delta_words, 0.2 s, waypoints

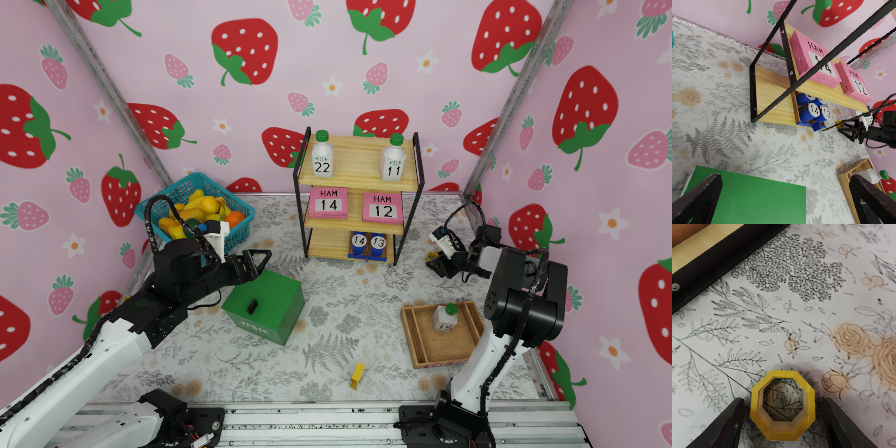R 317 777 488, -41 73 54, 79 -1 61, 55. L -197 564 363, 53 44 72, 79 -57 -23, 91. Camera 791, 0 77 63, 100 0 0

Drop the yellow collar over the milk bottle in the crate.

R down 1 tipaway 0 close 55 L right 0 tipaway 0
